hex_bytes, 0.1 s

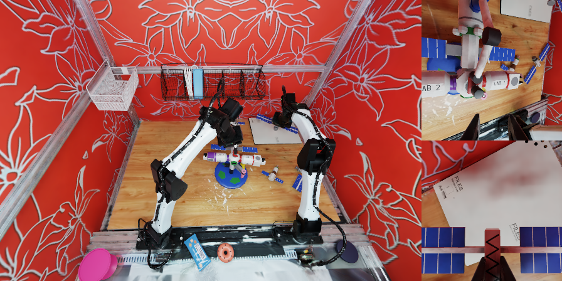R 400 710 720, 6 87 49, 92 15 -37, 16. L 115 584 468, 45 87 22, 89 -46 0, 31. Camera 863, 0 77 64, 100 -1 0

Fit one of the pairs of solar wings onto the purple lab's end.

7DC7B27938507FB7E4FFF7D98047ED7C67B47D5A88
